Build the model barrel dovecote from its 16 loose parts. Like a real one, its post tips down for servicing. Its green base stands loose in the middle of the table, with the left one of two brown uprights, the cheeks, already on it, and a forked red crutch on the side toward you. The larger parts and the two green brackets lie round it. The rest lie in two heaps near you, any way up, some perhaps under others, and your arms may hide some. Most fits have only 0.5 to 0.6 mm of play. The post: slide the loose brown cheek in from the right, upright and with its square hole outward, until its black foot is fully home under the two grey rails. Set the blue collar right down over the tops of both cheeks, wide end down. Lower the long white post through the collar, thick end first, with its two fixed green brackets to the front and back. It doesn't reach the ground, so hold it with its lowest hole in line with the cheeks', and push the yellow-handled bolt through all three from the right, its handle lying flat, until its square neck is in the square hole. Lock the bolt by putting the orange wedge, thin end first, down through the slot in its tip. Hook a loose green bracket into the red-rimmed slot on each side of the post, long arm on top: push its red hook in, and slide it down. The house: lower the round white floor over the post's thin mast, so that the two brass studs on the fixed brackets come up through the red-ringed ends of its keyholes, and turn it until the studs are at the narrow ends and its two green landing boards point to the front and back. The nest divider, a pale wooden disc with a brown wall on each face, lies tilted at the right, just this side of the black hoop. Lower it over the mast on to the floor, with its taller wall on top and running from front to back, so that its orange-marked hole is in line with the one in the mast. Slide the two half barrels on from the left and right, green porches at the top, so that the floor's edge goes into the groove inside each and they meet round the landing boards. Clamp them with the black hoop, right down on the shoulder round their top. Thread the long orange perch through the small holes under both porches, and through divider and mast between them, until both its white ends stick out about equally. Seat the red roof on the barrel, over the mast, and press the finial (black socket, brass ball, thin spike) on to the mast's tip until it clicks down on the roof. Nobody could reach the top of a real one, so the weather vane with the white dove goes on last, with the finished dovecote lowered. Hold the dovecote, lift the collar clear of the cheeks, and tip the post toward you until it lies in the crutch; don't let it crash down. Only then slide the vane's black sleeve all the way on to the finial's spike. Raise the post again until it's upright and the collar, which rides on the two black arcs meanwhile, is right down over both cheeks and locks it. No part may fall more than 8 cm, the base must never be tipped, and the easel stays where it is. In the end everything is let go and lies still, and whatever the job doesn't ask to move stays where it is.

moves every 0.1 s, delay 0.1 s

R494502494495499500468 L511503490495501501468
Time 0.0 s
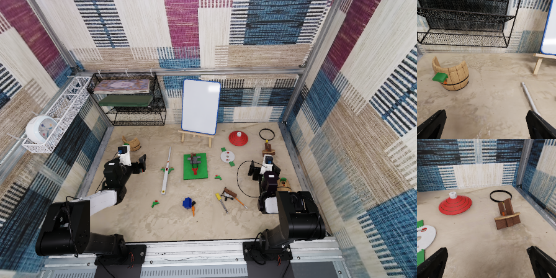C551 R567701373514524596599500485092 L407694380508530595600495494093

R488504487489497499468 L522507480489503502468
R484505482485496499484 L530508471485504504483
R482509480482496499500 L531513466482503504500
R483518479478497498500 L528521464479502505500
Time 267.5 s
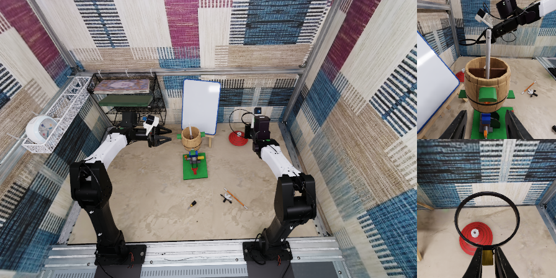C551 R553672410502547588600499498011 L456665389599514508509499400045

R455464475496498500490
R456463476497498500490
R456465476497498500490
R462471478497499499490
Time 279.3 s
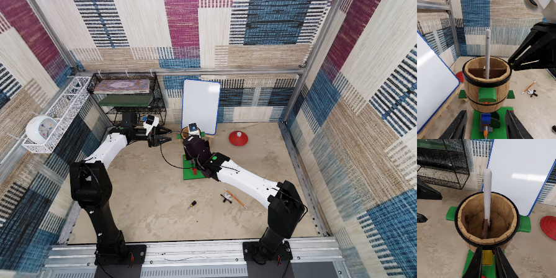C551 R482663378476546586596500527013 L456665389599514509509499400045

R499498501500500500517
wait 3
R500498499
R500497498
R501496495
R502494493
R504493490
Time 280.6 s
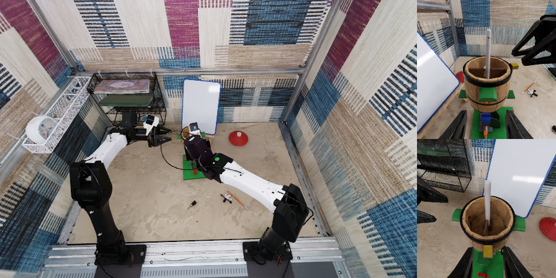C551 R483658374474544586596501528031 L456665389599514509509499400045

R516530470489497492490
R517544471485496490494
R516551470483494489500
R515551468483492489500
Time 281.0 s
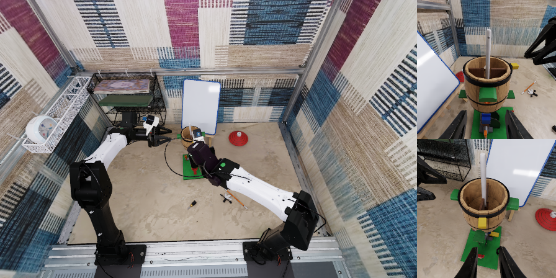C551 R487663367475551582595498531022 L456665389599514509509499400045

R516548468483492490500
R512535475487494493500
R514536478486494492500
R516539478484493491500
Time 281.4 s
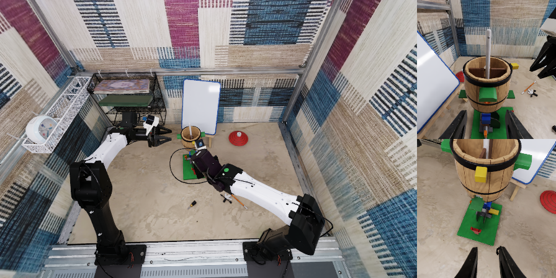C551 R491674359474563573593495537021 L456665389599514509509499400045

R518541477484492490500
R523545478481491488500
R525546478480489486500
R521538481483490488500
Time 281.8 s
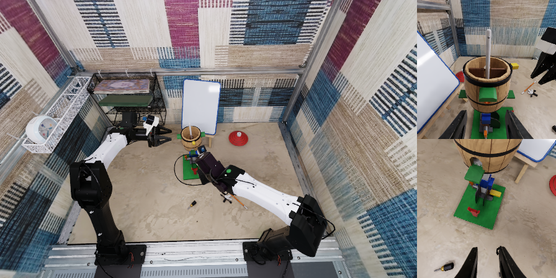C551 R496684355475575562590494543021 L456665389599514509509499400045

R522541481481489487500
R525544482478488486500
R530550484475487483500
R532552484472486482500
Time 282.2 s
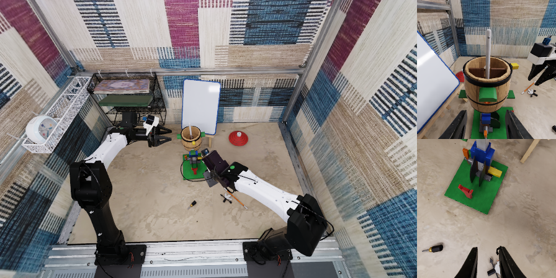C551 R503693353478585548586493551021 L456665389599514509509499400045

R521538484478487487500
R518529485481487489500
R516523487483488491500
R516524488482489491500
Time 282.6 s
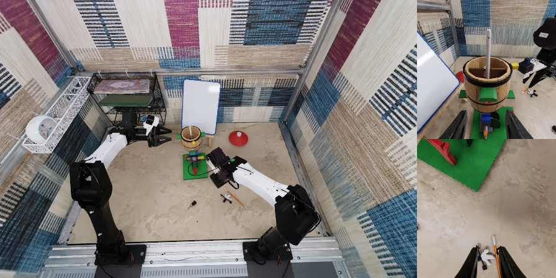C551 R511704351486594530580493559021 L456665389599514509509499400045

R514521489485492492500
R513518488486493493500
R511515488487493494500
R511515489487494494500
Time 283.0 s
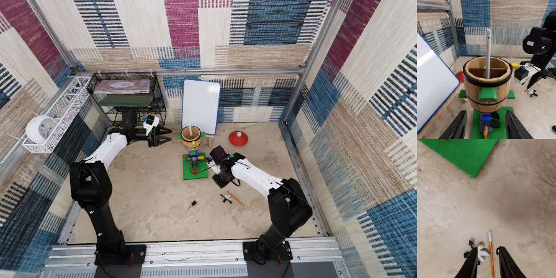C551 R514709351491598519576494565021 L456665389599514509509499400045

R511515489488495494500
R510514488488495494500
R509513489488495495500
R509513490488496495500
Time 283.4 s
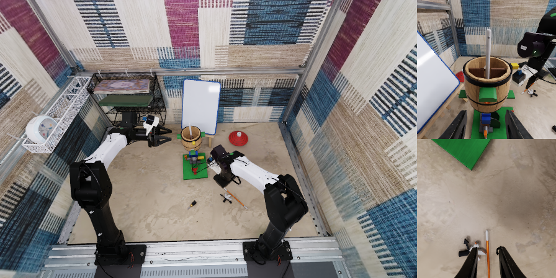C551 R517711351494599514573495568021 L456665389599514509509499400045

R510513489489496495500
R508510488490497496500
R506507488491497497500
R504506488492498497500
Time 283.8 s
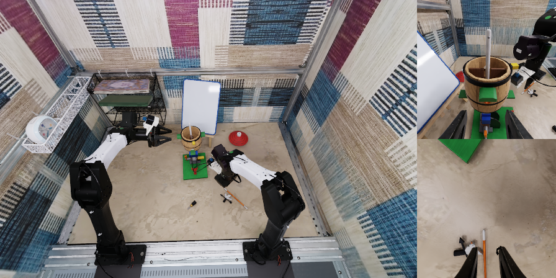C551 R518713351496599510572496570021 L456665389599514509509499400045

R503506489492498498500
R503507489493499498500
R503507489493499498500
R503506490494499498500
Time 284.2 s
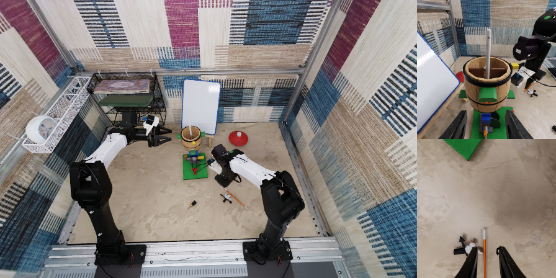C551 R518714351496600508571497570021 L456665389599514509509499400045

R502503492495499498500
R501501496
hold
hold
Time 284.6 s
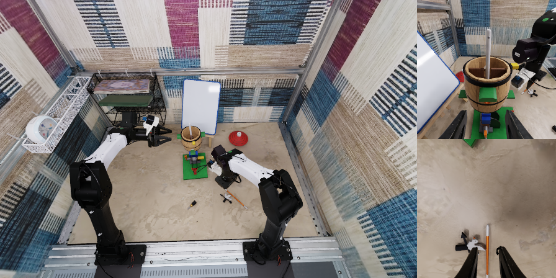C551 R519715349498600503570499571021 L456665389599514509509499400045

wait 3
R501509500
R501517499499501499500
R501522499
R502525498
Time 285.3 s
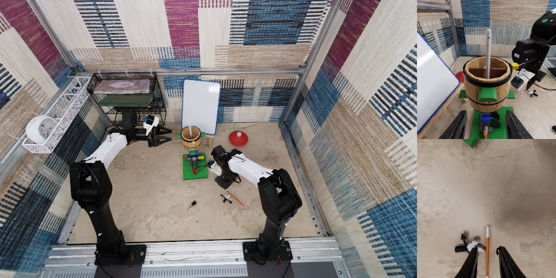C551 R519716349498600502570500571021 L456665389599514509509499400045

R501522499
R501520501
R500518501
R501517501
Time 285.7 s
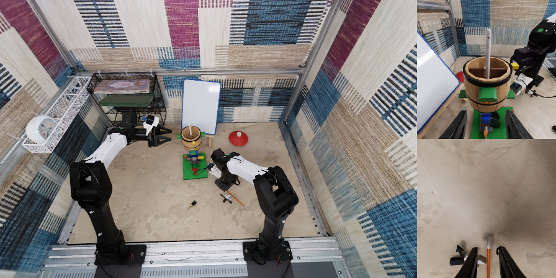C551 R519722348499600501570500571021 L456665389599514509509499400045

R501515500
R502513500
R502510499
R502507499
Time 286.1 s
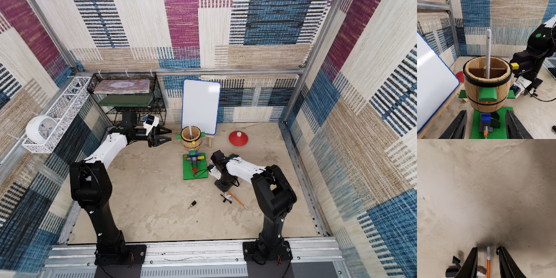C551 R519725349499600502570500571021 L456665389599514509509499400045

R502506498
R503505498
R503506497499501499479
R503504498499501499479
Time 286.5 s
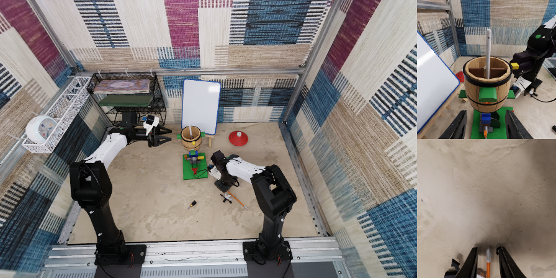C551 R519726349498600502570500571014 L456665389599514509509499400045

R502504498499501500494
R502504498
R502503498
R503503498
R503499497
R502494497
R502489498
R502485498
R502480498
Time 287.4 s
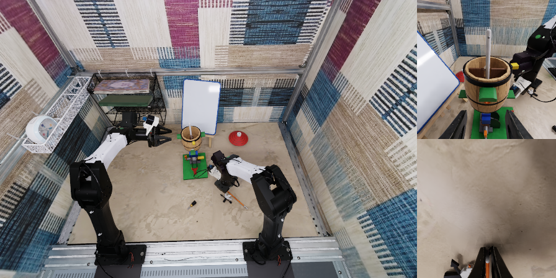C551 R519726349498600501571500571004 L456665389599514509509499400045

R500475500
R498476503
R497479504503500501498
R497482503503500501498
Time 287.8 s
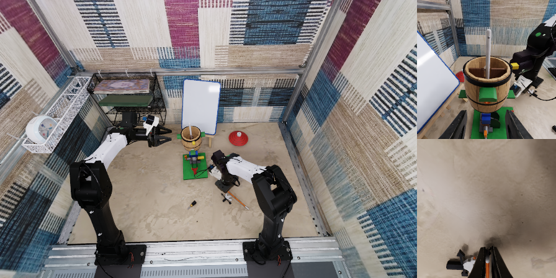C551 R520724347500600499571501571004 L456665389599514509509499400045

R497483504503500501498
R497483505504501502498
R497483506504501502498
R497486506504501502498
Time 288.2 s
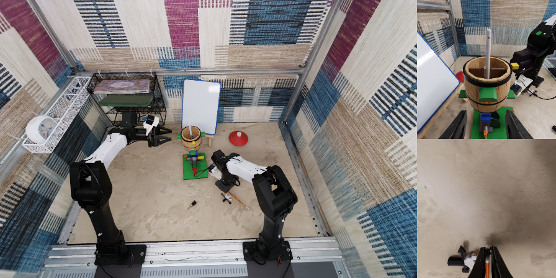C551 R520723347500600499571501571004 L456665389599514509509499400045

R498491504
R500498501
hold
hold
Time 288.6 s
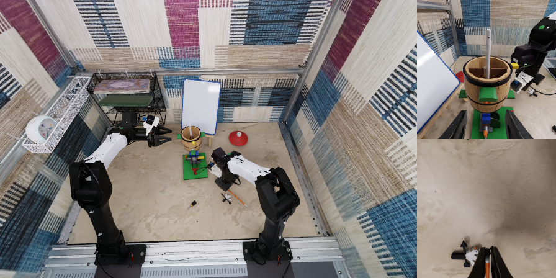C551 R519720348498600502571500570004 L456665389599514509509499400045

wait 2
R502490511501505506498 L488500500
R503480521503511512498 L476501499
R502480520504510511498 L477501500
R499475524505511514498 L472503497
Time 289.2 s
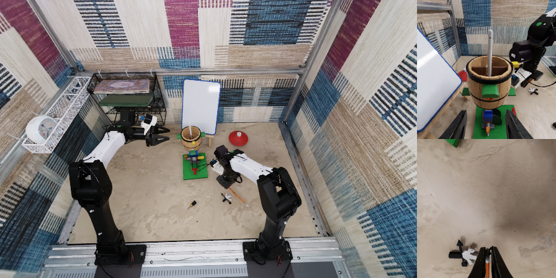C551 R521717352494600503576502565004 L452664390598515510510501401045

R497474525505512517498 L471505493497502498500
R495480520504509515498 L479503493497502498500
R498476525505511516498 L487503489496501497500
R497472528506512517498 L498501486495502497500
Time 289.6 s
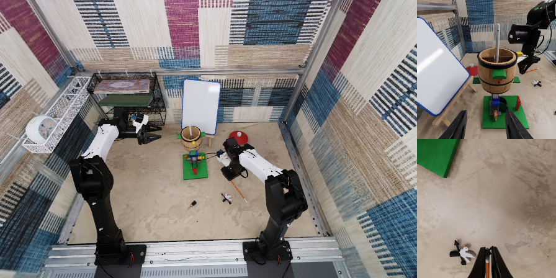C551 R524711358483598509583509555004 L443665392598517511511504401045

R494476524506509515498 L503499490496502496500
R496473528507511516498 L503498492497502496500
R496471530507512518498 L503498495498501496500
R495475526507510515498 L502499496498501497500
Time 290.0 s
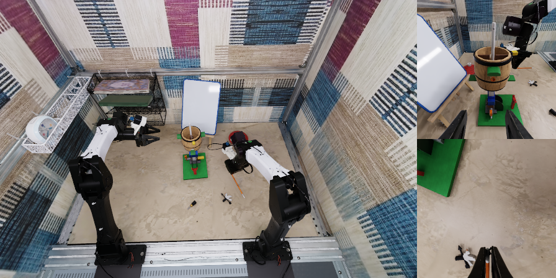C551 R525704365473595515587518545004 L442665390598516510510502401045

R496473529508511517498 L502500498
R496472529509513518498 L502499499
R496468533510515521498
R497466535512517523498
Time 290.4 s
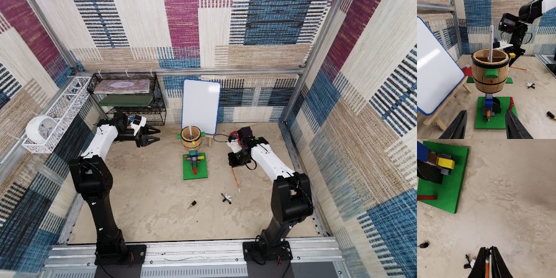C551 R526698371463590524590528534004 L443665389599514509509500400045

R496466534512517524498
R495469531512517524498
R495475526511516523498
R496478524510516523498
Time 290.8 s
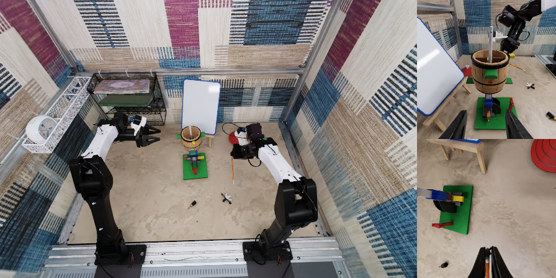C551 R528690380453579540588543519004 L443665389599514509509500400045

R497478524511517523498
R498476524512517523498
R498475524513518523498
R498474524514518523498
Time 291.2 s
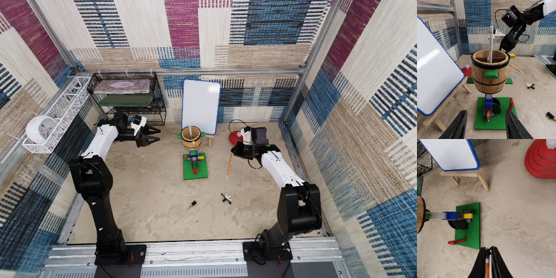C551 R529687383448567553581558505004 L443665389599514509509500400045

R499474523515518523498
R500474522515518523498
R502473522515519523498
R503472521516520522498
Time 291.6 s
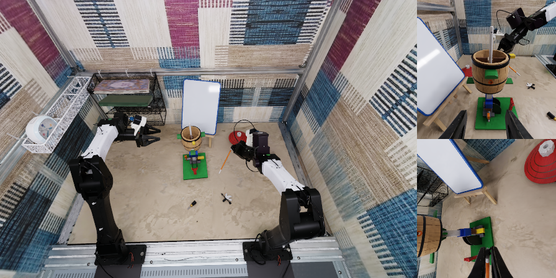C551 R529685387448553567568573495004 L443665389599514509509500400045

R504471520516520522498
R504471518517521522498
R502470517517520522498
R503470516517521522498
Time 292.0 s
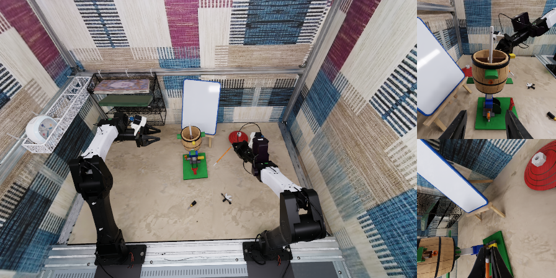C551 R531684390454539580551585488004 L443665389599514509509500400045

R505469516517521522498
R507472515516522522498
R508477513515522522498
R509481512514522522498
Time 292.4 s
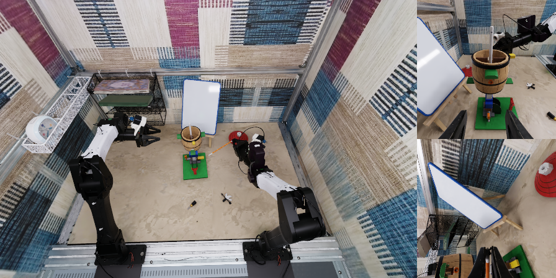C551 R531679393465522591532594489004 L443665389599514509509500400045

R508484510513522521498
R508484509513521521498
R506485507512518518498
R505487505511516515498
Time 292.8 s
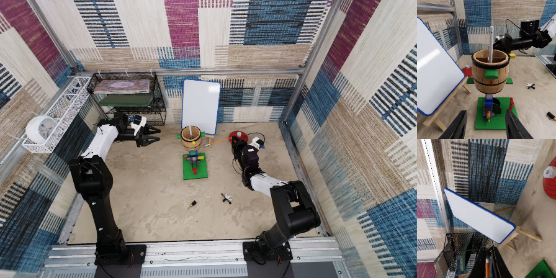C551 R531677395480511597512599492004 L443665389599514509509500400045

R502489502509512511498
R499491501507508508498
R498492500506506505498
R496493500505504503498
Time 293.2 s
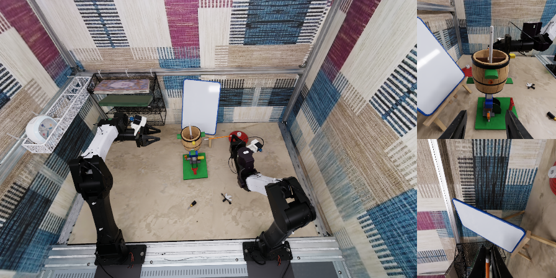C551 R531675396489505599502600496004 L443665389599514509509500400045

R493494500505503502498
R492495501505502502498
R494494502505501501498
R497493502505501501498
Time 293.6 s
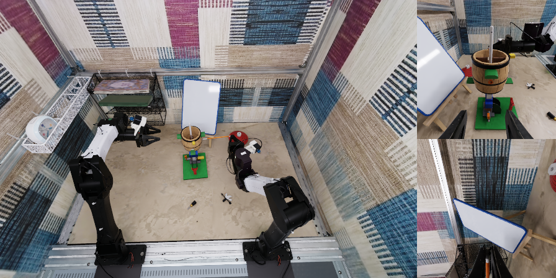C551 R529676395491504599501600496004 L443665389599514509509500400045

R498491502505501501498
R498491502505501501498
R498491502505501501498
R498491502505501501498
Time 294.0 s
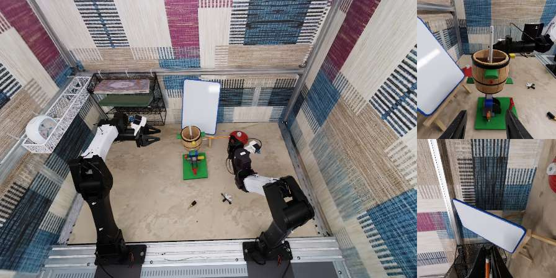C551 R529676395491504600501600496004 L443665389599514509509500400045

R498492502505500501498
R499494502504500501498
R499496501
R499497500
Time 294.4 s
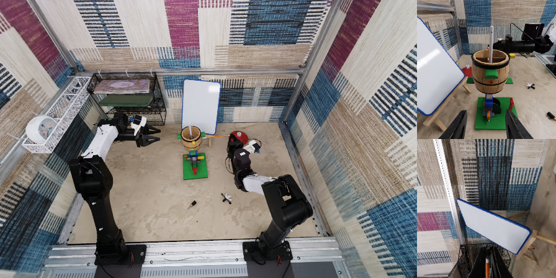C551 R529674396492501600500600499004 L443665389599514509509500400045

hold
hold
hold
hold
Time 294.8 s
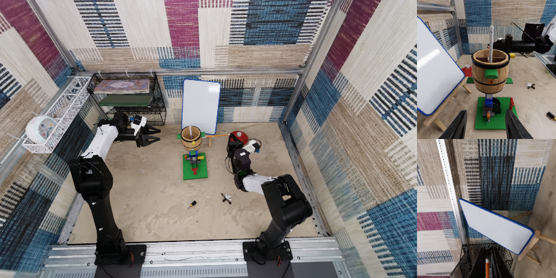C551 R528673396492499600499600501004 L443665389599514509509500400045

R499503500
R499505499
R499505499
R499504499
R500504499
R500504499
R501504499
R501504499
R501504499
R501504499
R501504499
R501504499
R501504499
R501504499
R500503499
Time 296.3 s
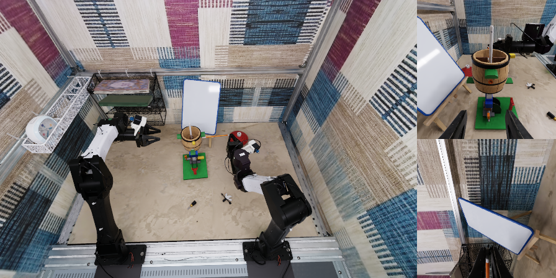C551 R528674396492499600500600501004 L443665389599514509509500400045

hold
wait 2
R498500500
R495499500
R493499499
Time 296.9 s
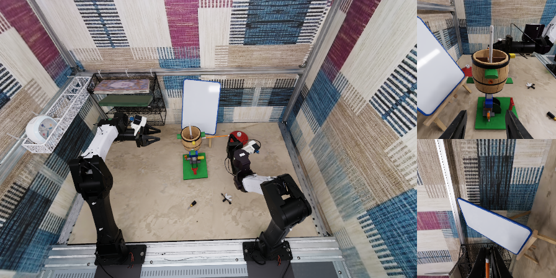C551 R528675396492500600500600500004 L443665389599514509509500400045

R491498500
R493499500
R494499501
R494499502
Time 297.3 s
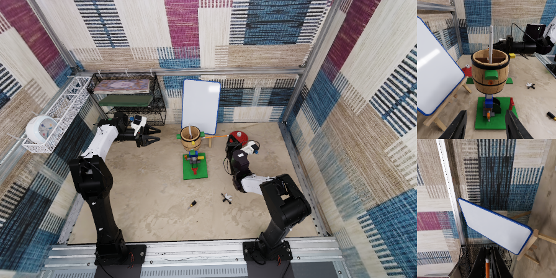C551 R527674395493499600500600501004 L443665389599514509509500400045

R494499502
R494499502
R494499502
R495499502
R495499501
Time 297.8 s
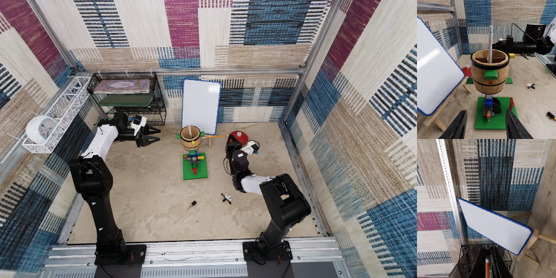C551 R527674395493499600500600501004 L443665389599514509509500400045

R497500501
hold
hold
hold
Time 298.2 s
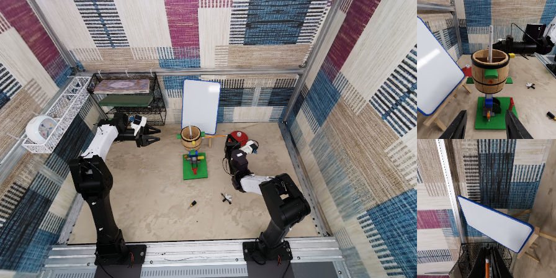C551 R526674395492499600500600501004 L443665389599514509509500400045

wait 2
R492500499
R485500498
R481501498
R486501498
R494501499500503499498
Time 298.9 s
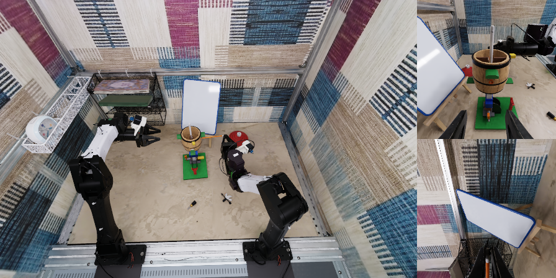C551 R520674395489500599500600500004 L443665389599514509509500400045

R497500499500503499498
R496501499
R494501498
R493501498
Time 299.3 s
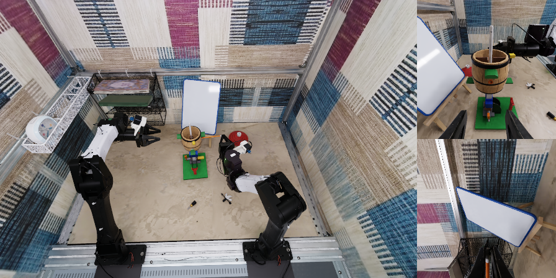C551 R518674395490500599500600500004 L443665389599514509509500400045

R494501498
R495501499
R495501499
R495501499
